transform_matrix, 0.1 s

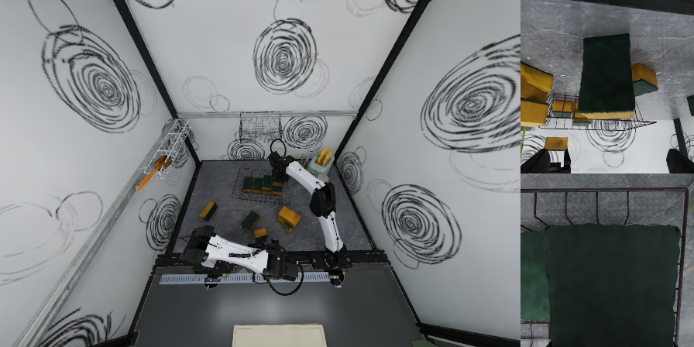R 443 -65 142, 34 -4 -94, -15 -99 -1, 52. L 56 53 156, 64 8 -77, -11 99 1, 89. Camera -129 65 889, 64 -1 -77, -2 -100 0
right matrix: 0.928 -0.145 0.342 0.443 -0.139 -0.989 -0.042 -0.065 0.345 -0.008 -0.939 0.142; gripper: 0.052
left matrix: -0.761 -0.108 0.639 0.056 -0.078 0.994 0.075 0.053 -0.644 0.007 -0.765 0.156; gripper: 0.089

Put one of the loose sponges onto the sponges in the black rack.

right matrix: 0.927 -0.145 0.347 0.445 -0.140 -0.989 -0.038 -0.065 0.348 -0.013 -0.937 0.137; gripper: 0.019
left matrix: -0.763 -0.139 0.631 0.061 -0.107 0.990 0.089 0.052 -0.638 0.000 -0.770 0.151; gripper: 0.090
